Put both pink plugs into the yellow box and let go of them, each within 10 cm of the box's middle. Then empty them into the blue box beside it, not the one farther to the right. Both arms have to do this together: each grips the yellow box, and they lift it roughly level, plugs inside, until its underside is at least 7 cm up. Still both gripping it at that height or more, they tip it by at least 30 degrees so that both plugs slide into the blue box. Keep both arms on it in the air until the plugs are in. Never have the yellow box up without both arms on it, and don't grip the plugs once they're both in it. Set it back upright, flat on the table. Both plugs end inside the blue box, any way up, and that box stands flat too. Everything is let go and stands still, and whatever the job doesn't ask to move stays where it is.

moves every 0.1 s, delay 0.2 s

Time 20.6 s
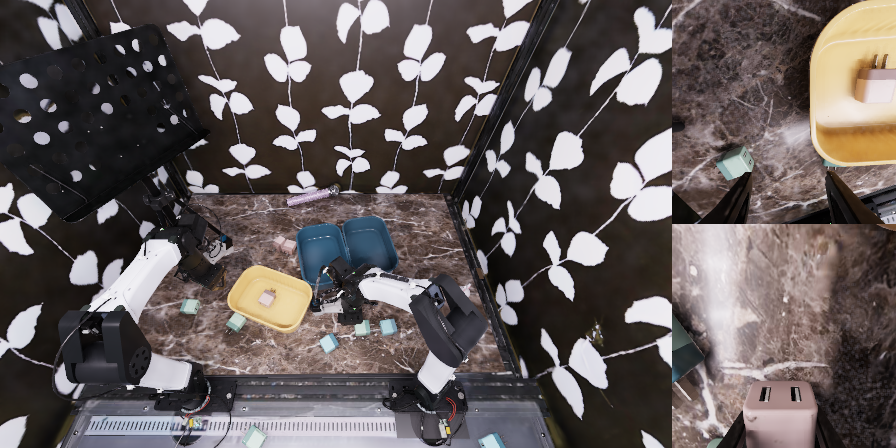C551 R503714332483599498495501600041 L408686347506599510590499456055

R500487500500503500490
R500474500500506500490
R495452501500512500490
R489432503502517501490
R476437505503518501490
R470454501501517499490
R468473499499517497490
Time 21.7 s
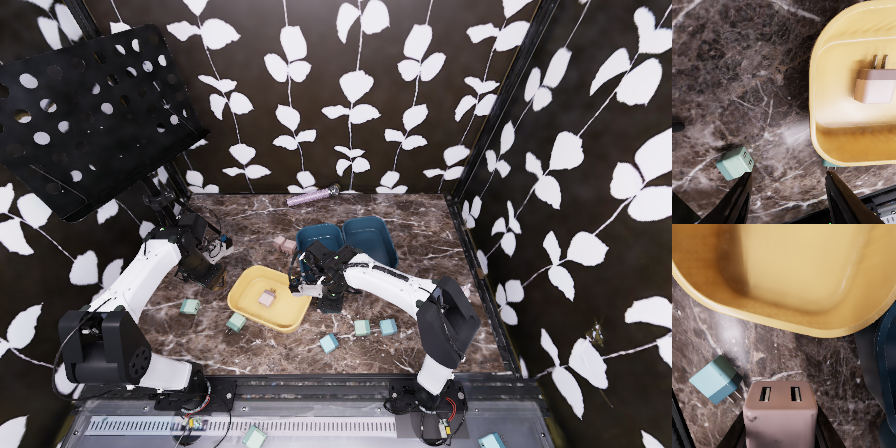C551 R490694333480598501513501599041 L408686347506599510590499456055

R470487506502513499490
R471487506502514499490
R471487507502515498490
R461485508502515498490
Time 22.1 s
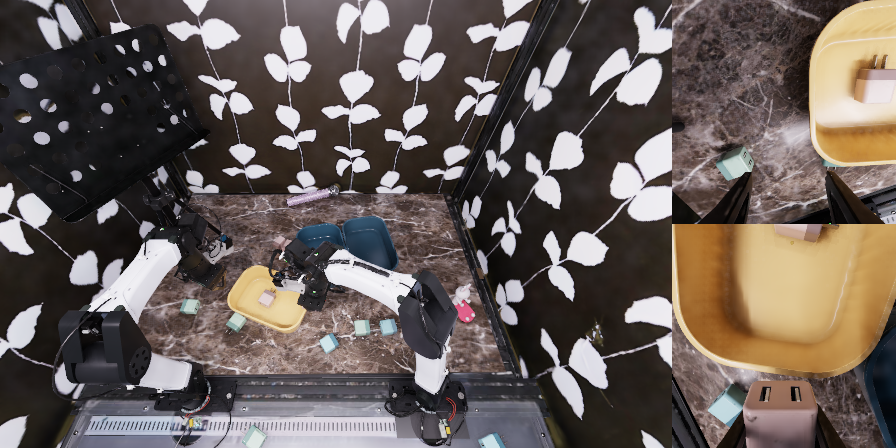C551 R479692334482598502523502597041 L408686347506599510590499456055

R470487506502512498490
R473493506502513498490
R473499506502515497490
R465502508502516498490
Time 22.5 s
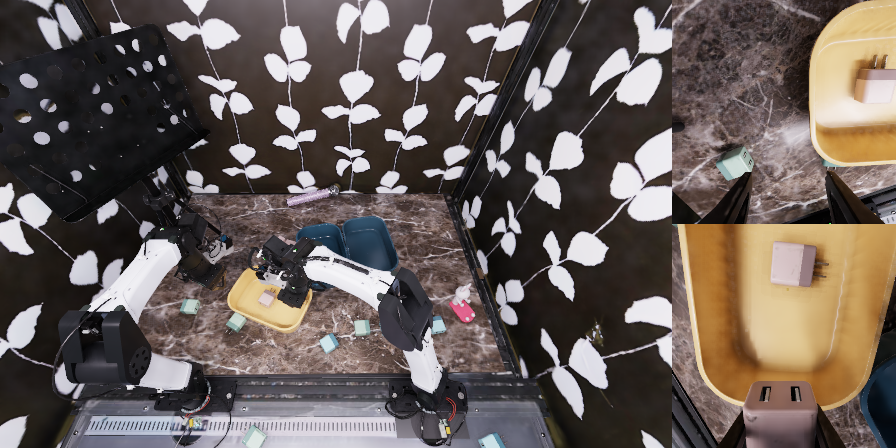C551 R467689336482598503533503594041 L408686347506599510590499456055

R472516508502516498490
R484527507502516498490
R493533508503516498490
R493527510504513500490
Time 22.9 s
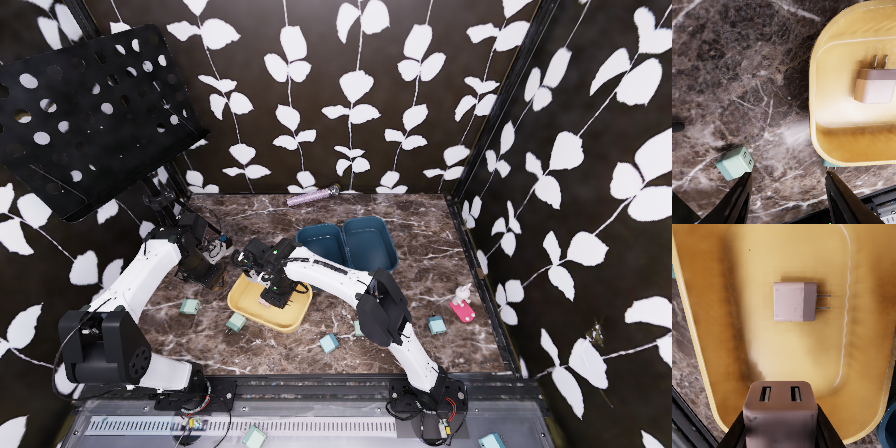C551 R457693336484599504545504589041 L408686347506599510590499456055

R491524510505511501490
R490520510505510502490
R491518509505509502490
R492517508505508501490
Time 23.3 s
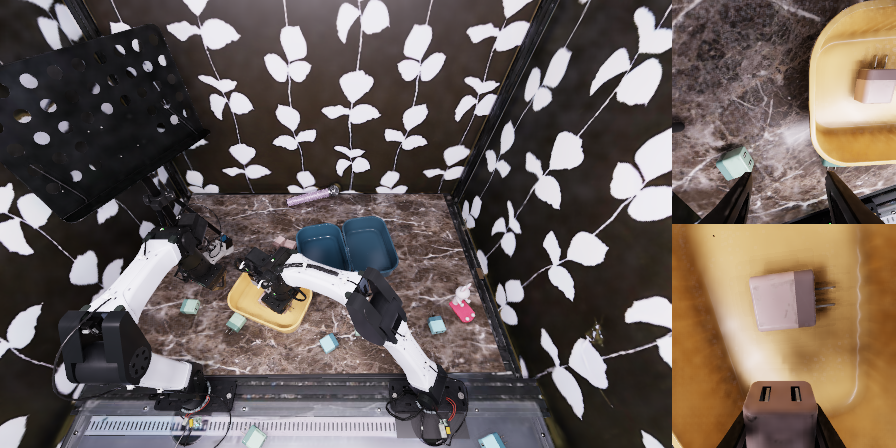C551 R457703337487599504554504584041 L408686347506599510590499456055

R493515508505507501490
R493511507505506500490
R494509507504505500490
R494509507504505500490
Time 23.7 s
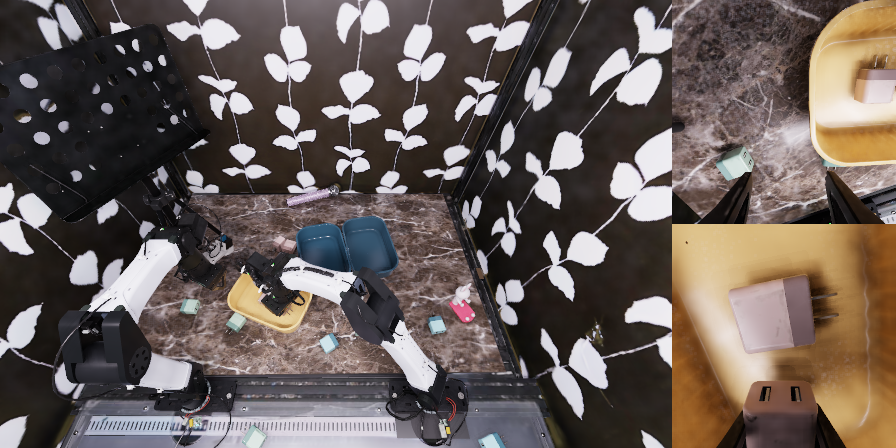C551 R455708338487599505559503581041 L408686347506599510590499456055

R495508506504505500490
R495508506504505500490
R496505506504504500490
R497504505504503500490
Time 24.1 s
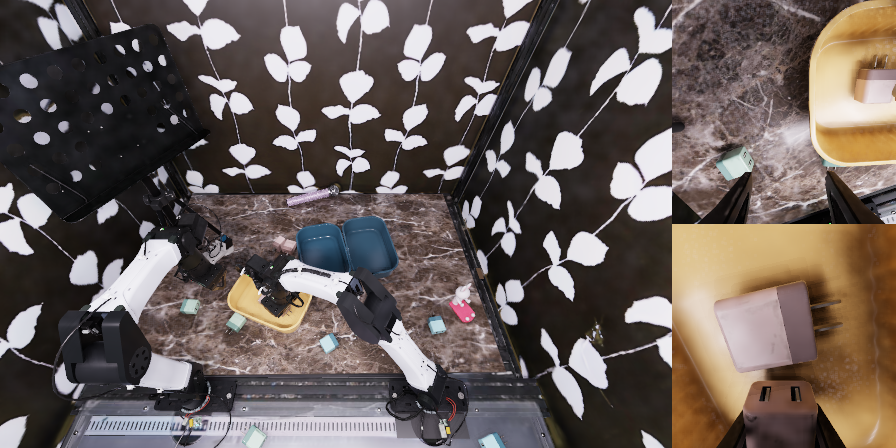C551 R454711339487599506562504579041 L408686347506599510590499456055

R498502504504502500490
R499501504504502499490
R498499504504502499490
R498499504504502500490
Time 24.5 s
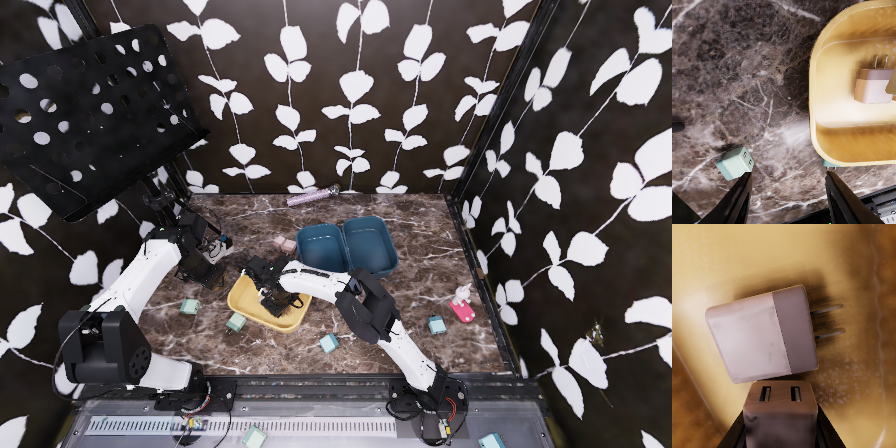C551 R454713339487599506562504578041 L408686347506599510590499456055

R498498504504502500490
R498499503503501500490
R499499502
hold
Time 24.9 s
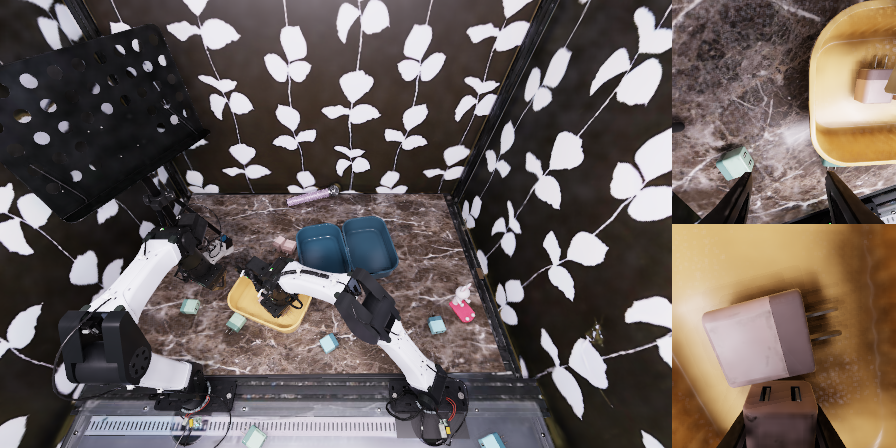C551 R454713340487599509564501577041 L408686347506599510590499456055

hold
hold
hold
R499499500500500501515
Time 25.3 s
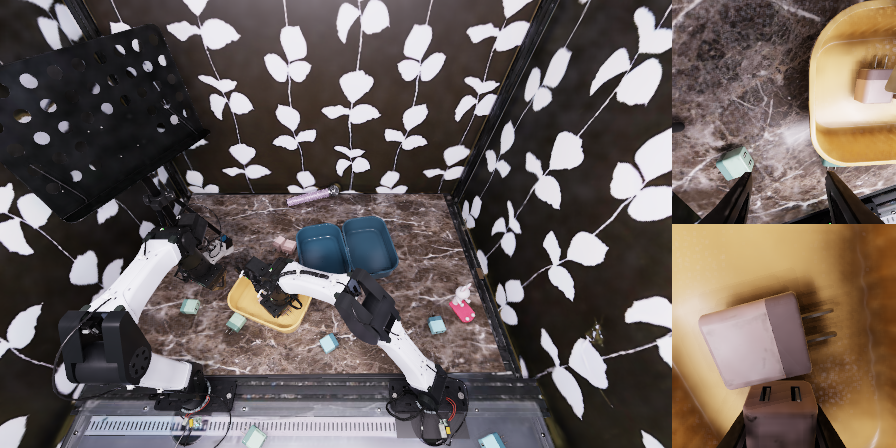C551 R454713340488599510564500577041 L408686347506599510590499456055

R499499500500500500515
R499499500500500500512
hold
hold
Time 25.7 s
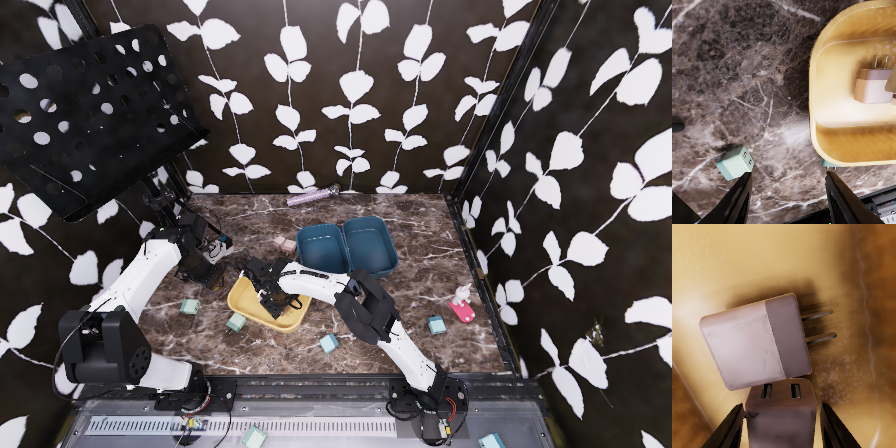C551 R454713340488599510564500577054 L408686347506599510590499456055

hold
R501487499
R502475499
R504462498498506500500
R506453496497512500500
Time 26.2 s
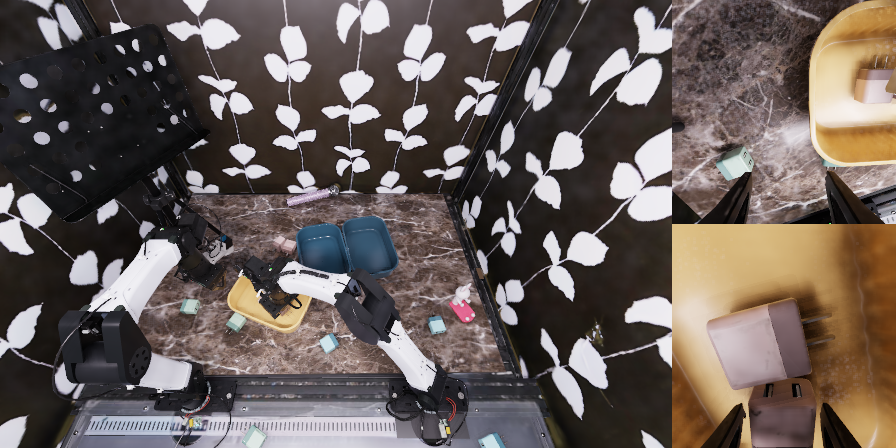C551 R453711340487599511564500577054 L408686347506599510590499456055

R508461495496512500500
R510466493495517499500
R512471492493521498500
R512468493492525499500
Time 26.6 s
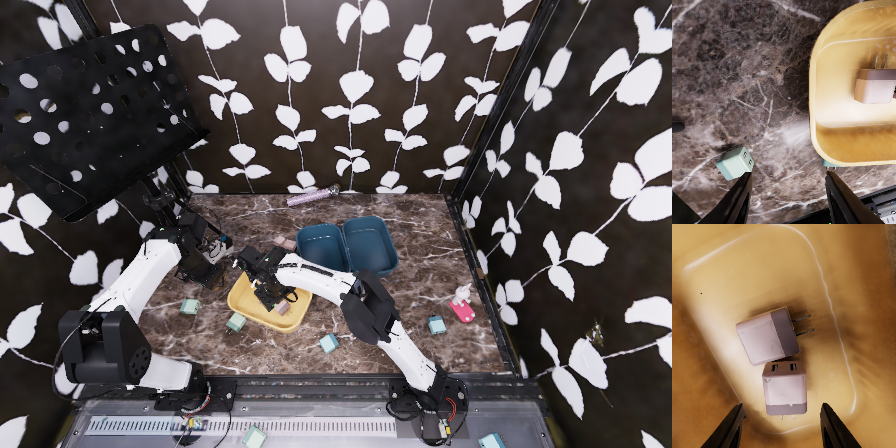C551 R452701341486598511570502571054 L408686347506599510590499456055

R512471493492527499500
R519482491490528498500
R524490491489529497500
R529498492489529497500
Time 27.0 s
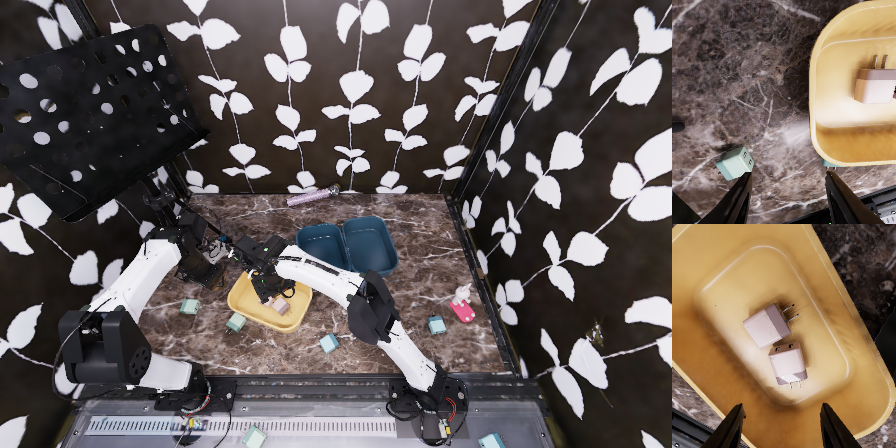C551 R453690341486598511584506554054 L408686347506599510590499456055

R530498493490529499500
R533499495491530500500 L504503503497500501500
R530494497493530503500 L507505506494500501500
R525493499494530505500 L514509511490500502500
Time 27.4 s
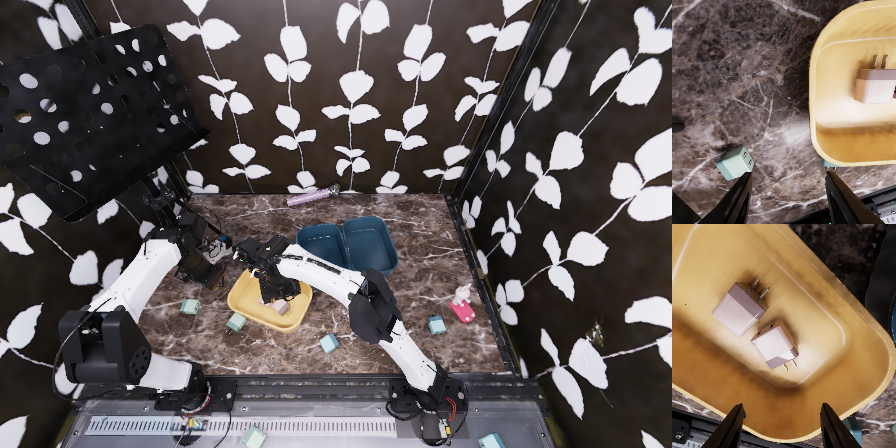C551 R458692338493600505594506533054 L408686347506599510590499456055

R523495499495529505500 L518512511487500503500
R520497500495528505500 L518512509485499504500
R518497499496525505500 L515511506486498505500
R514495499497521505500 L511508502488498505500
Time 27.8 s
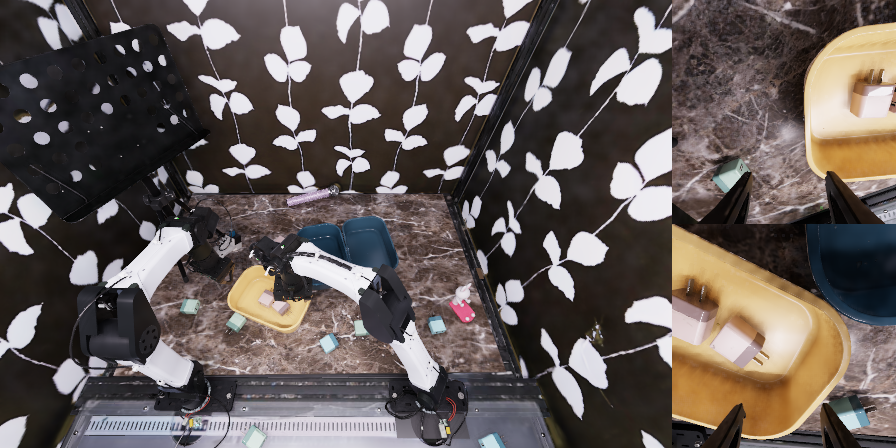C551 R468694337495600499600505501054 L412689353506600502589495455055

R509492499498515505500 L506504496491498504500
R508491500498512504500 L504503495492498504500
R508492500498511504500 L503503495492499504500
R511494499498510503500 L504504497492499504500
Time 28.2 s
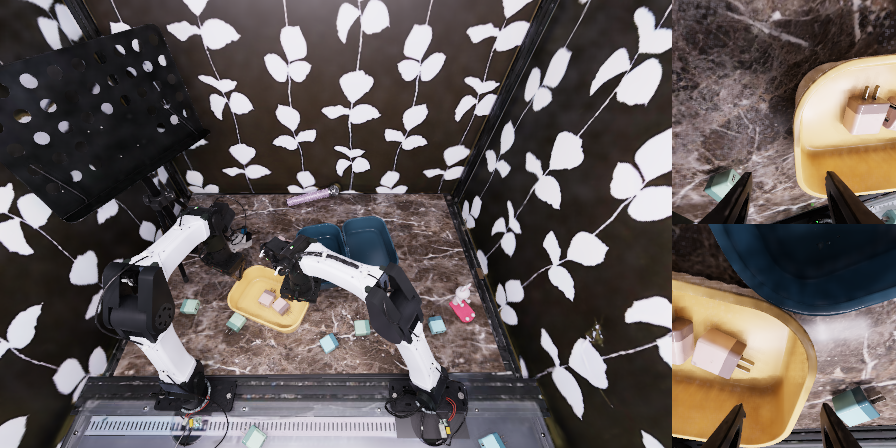C551 R472696337494600497598506482054 L417692356504600492589493456055

R512494498498510503500 L505505497491500504500
R511493498498510503500 L505504496491500504500
R510492499499510503500 L505504496492500504500
R509492499499508503500 L503503494493500504500
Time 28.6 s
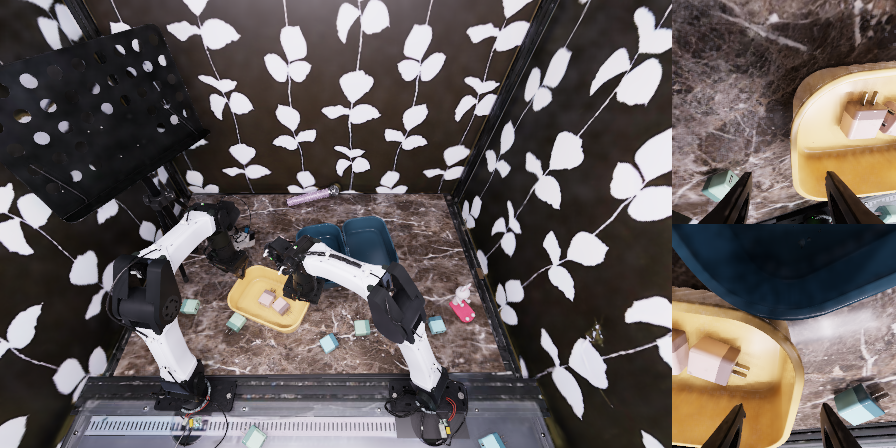C551 R474697337493600496596506473054 L418693358503599488590492457055

R507491499499505503500 L501502492494500503500
R506491499499503503500 L499500491495500503500
R505490499500502503500 L498500491496500503500
R505491498500502503500 L499500492496500503500
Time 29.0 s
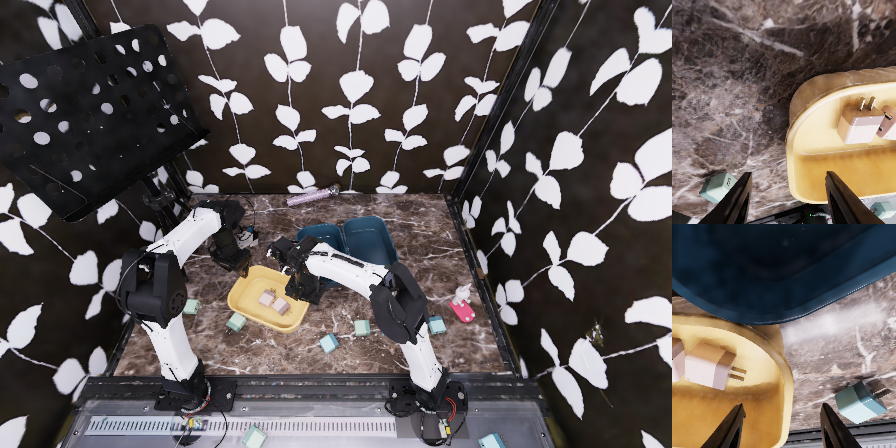C551 R475697337492600495594506467054 L420694359503599484590491457055

R506491498 L499500493496500503500
R505491499 L499501494497500503500
R502495500 L499501495
L499501497
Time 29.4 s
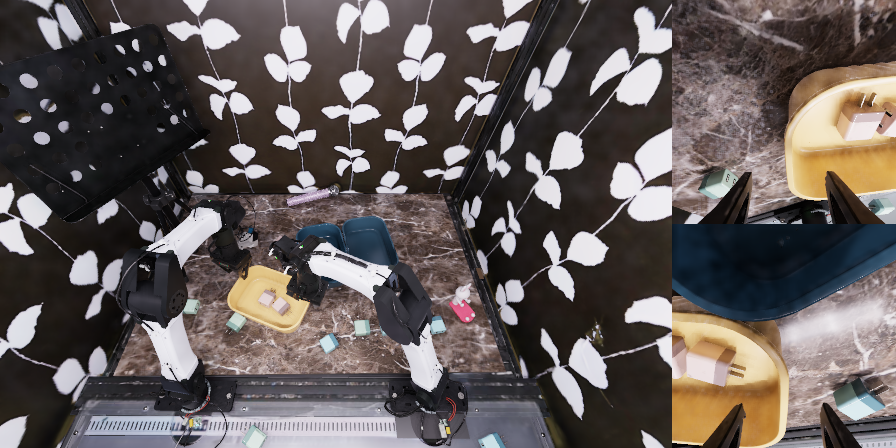C551 R476696337490599495593508465054 L420694358502598482590491458055

R501502498 L499501498
R501502499
hold
hold
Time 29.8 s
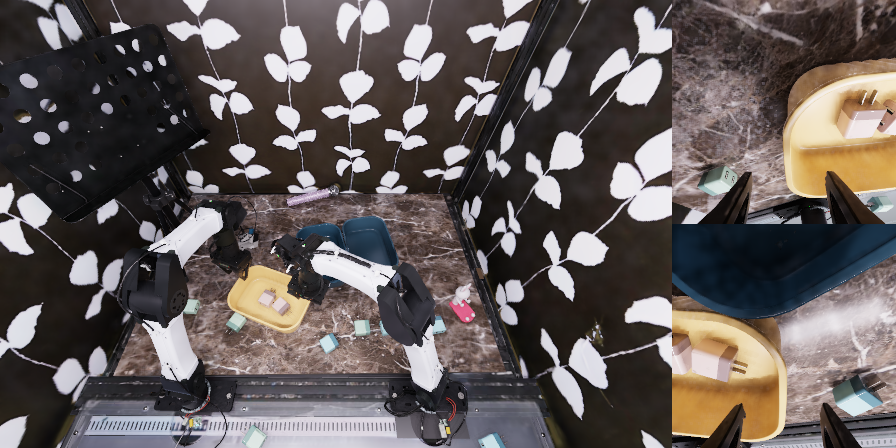C551 R476695337489599495593508465054 L420694357500598481590492458055

hold
R499505501500499499485 L500506497499500499485
R499510501500498499485 L500511496499499499485
R499517502500498499491 L500517495500498499491
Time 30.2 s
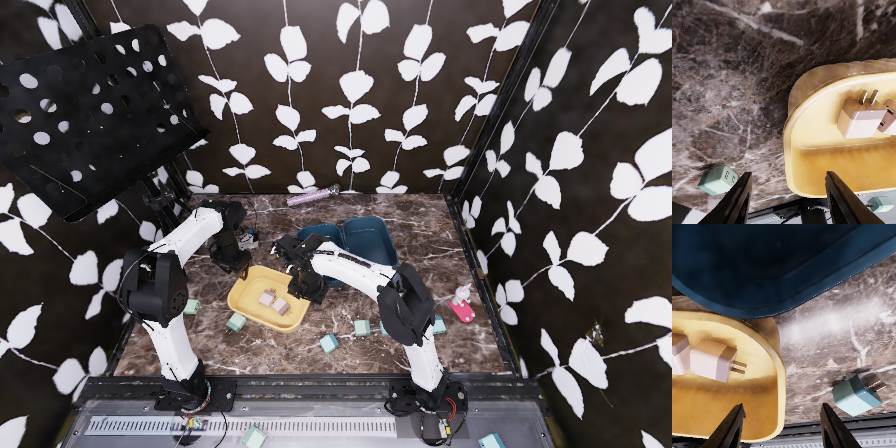C551 R476695336489599495593508465051 L420694357500598481590492458052

R499523502500497499500 L500518498502498500500
R499524503500497499500 L501517501503497499500
R498519503500497499500 L501509505505498499500
R498518503500497499500 L501507506505498499500
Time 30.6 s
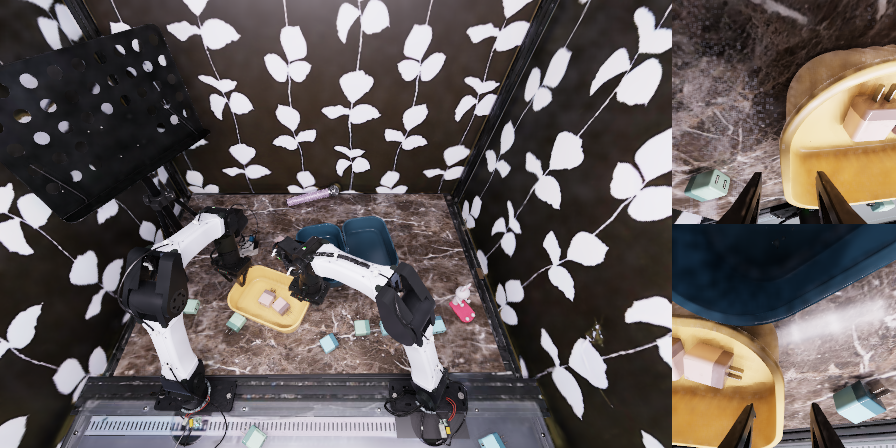C551 R476698336489599495593509465040 L419700354499597476591491459041

R498518503499497499500 L502506505505498499500
R500521502499497498500 L501506504504498499500
R500521502499497498500 L501506503504498499500
R500521502499497498500 L502505504504499499500
